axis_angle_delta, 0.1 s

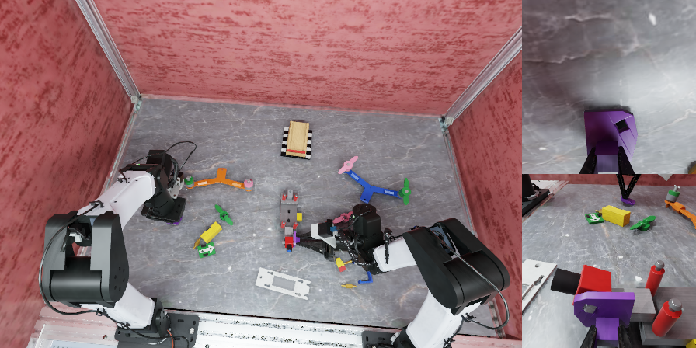R 243 -47 36, -1 96 -27, 100 1 2, 15. L 279 329 29, -5 2 -100, -10 -99 -1, 15. Camera 25 54 827, 47 3 -88, 8 -100 1

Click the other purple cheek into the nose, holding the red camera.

right position: 0.0 0.0 0.0; gripper: 0.0
left position: -0.1 0.4 2.7; rotation: -0.03 0.06 -1.00 9.9; gripper: 0.0
